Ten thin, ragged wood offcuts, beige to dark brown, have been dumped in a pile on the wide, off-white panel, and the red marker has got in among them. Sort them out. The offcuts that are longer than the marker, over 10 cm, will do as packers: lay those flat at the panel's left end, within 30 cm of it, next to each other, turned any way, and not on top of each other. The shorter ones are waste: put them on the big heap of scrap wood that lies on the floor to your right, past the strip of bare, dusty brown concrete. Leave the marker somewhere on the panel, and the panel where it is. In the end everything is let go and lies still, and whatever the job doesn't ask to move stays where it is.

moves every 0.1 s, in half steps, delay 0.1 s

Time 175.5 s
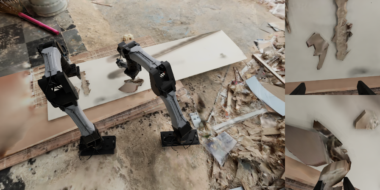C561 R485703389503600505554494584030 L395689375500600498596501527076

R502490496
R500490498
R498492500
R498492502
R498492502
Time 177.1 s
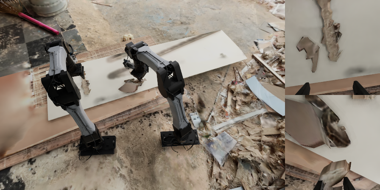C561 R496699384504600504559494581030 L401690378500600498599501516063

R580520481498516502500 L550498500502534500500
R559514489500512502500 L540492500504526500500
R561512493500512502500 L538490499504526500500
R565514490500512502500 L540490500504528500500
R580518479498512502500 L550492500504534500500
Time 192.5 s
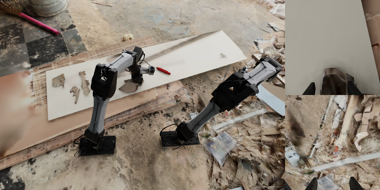C561 R628692347500600500599500487047 L493719394524597502502501400049

L502504496
hold
hold
hold
hold
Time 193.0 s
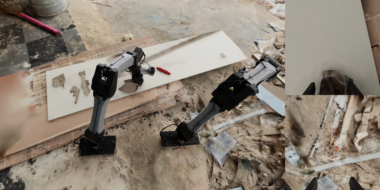C561 R628692347500600500599500487047 L494720393523597501502500400049

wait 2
L498498500500500500495
L498498502500500500495
L498498502500500500490
L500498502500500500490
L498498500500500500490
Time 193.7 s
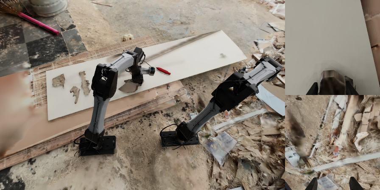C561 R628692347500600500599500487047 L494720393523597501502500400039

L498498500500500500490
L498500500500500500490
L500500500500500500490
L500498500500500500495
L500500500500500500495
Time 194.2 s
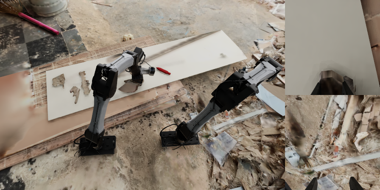C561 R628692347500600500599500487047 L494720393523597501502500400031

L496474500500500500495
L490450501500500500505
L486410501
L484376503
L486392501
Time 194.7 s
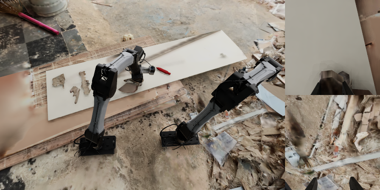C561 R628692347500600500599500487047 L493717393522597499502499400031

L484422497
L485454491
L491468493
L494468499
L496468504
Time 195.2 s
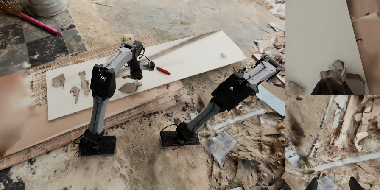C561 R628692347500600500599500487047 L492707393522598498502498400031

L495468506506500497500
L499472506506500497500
L501480506
L504494502
L502504500
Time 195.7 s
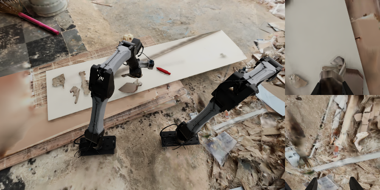C561 R628692347500600500599500487047 L491703393523597501501501400031

L500506498
L500506498
L500506498
L500506498
L500506498
L500506498
L500506498
L500506498
R471502513502498500510 L478506502498490502500
R444502525504496500510 L453506508496480504500
R419504533506494501506 L435502512495472506500
R435490528506498499500 L446492515500476504500
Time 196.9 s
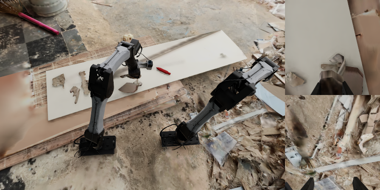C561 R624694349497600499599502490057 L488705393522598499505498400031

R439480531510500495500 L449486514502474504500
R437484533512502495500 L445486511503472506500
R419492531510500499500 L434490514501468508500
R435490528510500499500 L444490517503474506500
R437488531510502499500 L442492519503472506500
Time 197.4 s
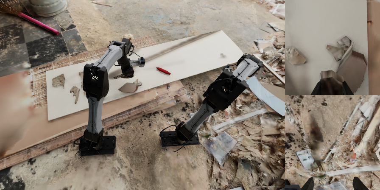C561 R610694355498600500600502495057 L477704395521598500522496402031

R433492530510502499500 L440492515503470508500
R419494533510500499500 L430492518503466508500
R433492526510500499500 L442490517505472507500
R435490528512502499500 L440490517505472507500
R433492528510504501500 L440492517503472508500
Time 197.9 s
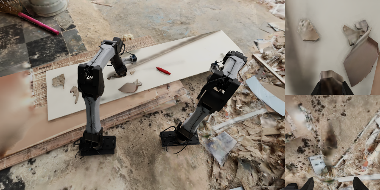C561 R597694361498600503600502500057 L465704397518598502538495408031

R421494531510502501500 L432492520503468508500
R433494526510502501500 L444492517503474508500
R436494524510504501500 L440492517503472508500
R431494526510504501500 L438492515503470508500
R421494531510502501500 L428490518503466508500
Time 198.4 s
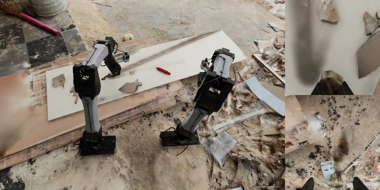C561 R586695366497600505600502503057 L456704399516599504551495414031

R436494524510502501500 L440490515503472506500
R438494523510504501500 L440490515505472507500
R436494524512504501500 L440490517505472508500
R421494529512502501500 L430490518505466508500
R438494523510502503500 L442490517505472508500
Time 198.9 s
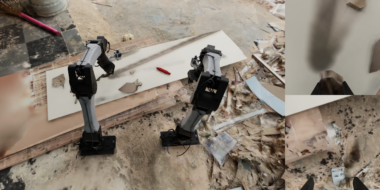C561 R571696372497600507600502507057 L444705401513599506566496425031

R440494525510504503500 L440490519505472508500
R435494526510504503500 L438490521505470507500
R421496533510502501500 L430490524505466507500
R437496527510502501500 L440490523505472507500
R443498527508504501500 L440494523505472508500
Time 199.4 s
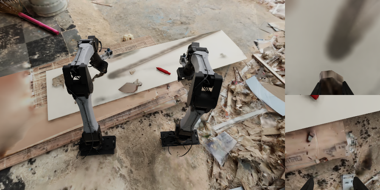C561 R558696377496599510599503511057 L434704402511599508578497437031

R443500533508504501500 L438500521503472508500
R428502540508502501500 L430504524503468508500
R443500535508502501500 L438506521501472506500
R446500537510504501500 L436514518499470506500
R442498539510504499500 L436516518499470506500
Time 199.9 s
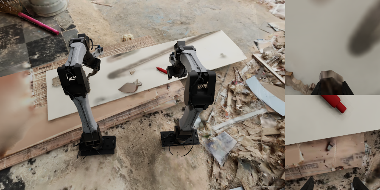C561 R543697382494599512599504515057 L421701405508599514588500452031

R430498548512502499500 L428516520499466506500
R442498539510500499500 L438514517499472506500
R446498537510502501500 L438514517499472506500
R442498541510504501500 L436514516497470506500
R430498548510502499500 L426514520499466506500
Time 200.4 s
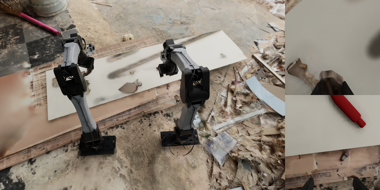C561 R531697387493599514598504518057 L411701408505599516595501467031

R440500539510502499500 L439516513497472506500
R443500537508502499500 L437518508498470504500
R443498537510502499500 L437518510498470504500
R432498546510502499500 L426518516500466504500
R445500531508502499500 L439518511498472504500
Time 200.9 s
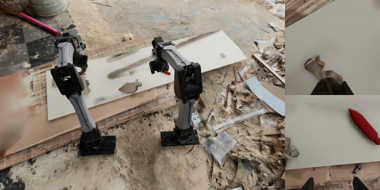C561 R518698394492598518597504522057 L399701410502598519599501484031

R445500533508502499500 L439522509498470504500
R443500537508502499500 L439526511498470504500
R430498546510500499500 L431528514500466504500
R445502529506500499500 L441526511500472504500
R446504525504502496500 L441534507500470504500
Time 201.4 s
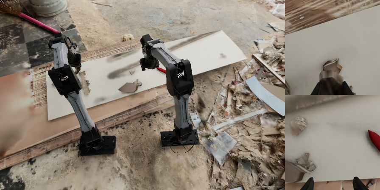C561 R504698401491597521596504526057 L388703413499598521600501501031

R445502527504502496500 L441538511502470504500
R430502540508502497500 L434546516504466504500
R448504525504500496500 L442540517504472504500
R446506521504500496500 L450544516504476504500
R446506525504502496500 L458546516503480506500
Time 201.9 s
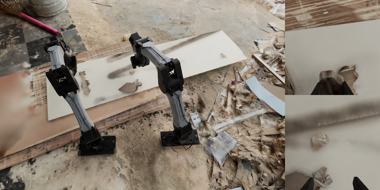C561 R490699407490597524595503530057 L380708412497598520599499517031

R433504536506500497500 L460554519503480506500
R450506524 L467554513500484504500
R477508506 L469562507496488504500
R505506494499506494500 L472562504494490503500
R508500499500506496500 L475546506497492506518
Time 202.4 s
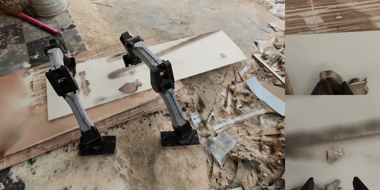C561 R479700411489596525594502533057 L376714414496598522597498524031

R508498505502506496500 L479530508499494506518
R506498505 L481520508499494506512
R504498504 L484520505497496506500
R500498504 L484520503497496506500
L484520503497496506500
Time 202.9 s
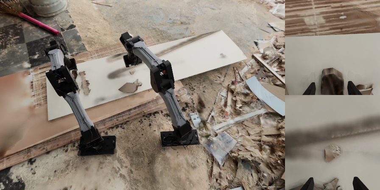C561 R481700411492596526595500530057 L375716414496598522597498525048

L488492497501496506500
L493460491505496507500
L503426488509496507500
L511394487511498507500
L510382495515498509500
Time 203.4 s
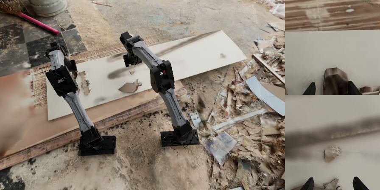C561 R481700411492596526595500530057 L375717413495598520596500527048

L524382502515500509500
L536398501511500507500
L540414500508500505500
L536434501506502505500
L536434505508502505500
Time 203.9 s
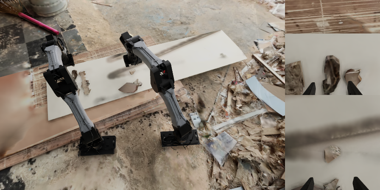C561 R480700411492596526595500530057 L376702413490596526596502528048

L532432507510500505500
L530428507510500505500
L529426509511502507500
L525430508511502507500
L524434506510502505500
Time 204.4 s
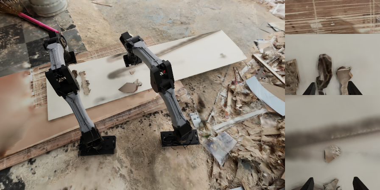C561 R480700411492596526595500530057 L381698414490596527596502528048

L522438504508500505500
L522440504508500505500
L524448504508502505500
L522456502506502503500
L518458500506502503500
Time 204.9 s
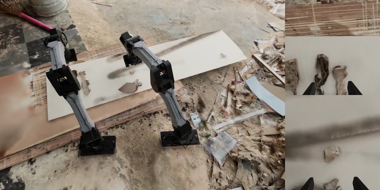C561 R480700411492596526595500530057 L382694415488595529596503529048

L514458499508502503500
L512460499506502505500
L512460501506502505500
L512460501506502505500
L512462501508502503500
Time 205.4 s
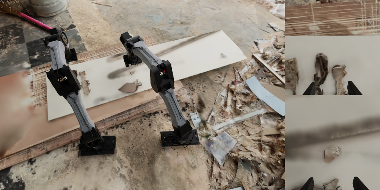C561 R480700411492596526595500530057 L383694415488595528596503529048

L508468501506500503500
L502482500
hold
L500516500
L500516500
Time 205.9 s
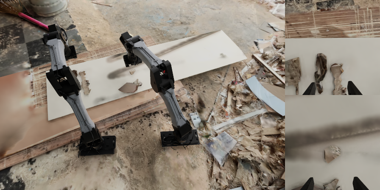C561 R480700411492596526595500530057 L385687416487594533596504528048

L500514502
L500516502
L500514502
L500516502
L500514502
L500510500
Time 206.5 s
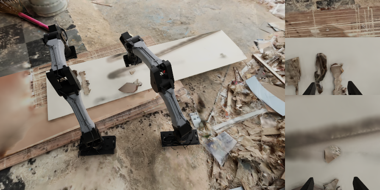C561 R480700411492596526595500530057 L385688415487594532596504528048

L500504500
hold
hold
R498530504498500498500
R495558508494500497500
R495580508492500495500
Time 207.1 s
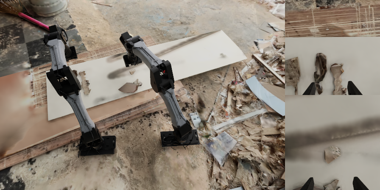C561 R480701412492596526595500530057 L385689416487594531596504528048

R498578504490500495500
R498564504492500495500
R498548504
R497538506
R497530508
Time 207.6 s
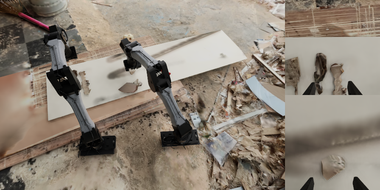C561 R480714413495598522595499530057 L385689416487594531596504528048

R499526506
R500528502
R502532498
R504536496494500497500
R505538494494500497500
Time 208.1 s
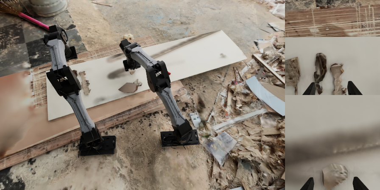C561 R478717415493597524595499530057 L385689415487594531596504528048

R507534495494500497500
R507524495
R507518495
R509516493
R509516493
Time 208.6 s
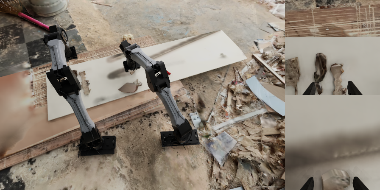C561 R478719415494597523595499530058 L385689415487594531596504528048

R509516493494500495500
R509516493
R509512493
R507504495
R505502494
R505502494
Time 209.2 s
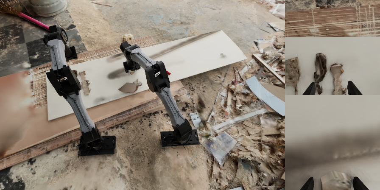C561 R478721415494597522595499530058 L385689415487594531596504528048

R505502494
R502502496
R502502496
R502502496
R502502496
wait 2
R502502498500500500495
R502502498500500500495
R502502498500500500490
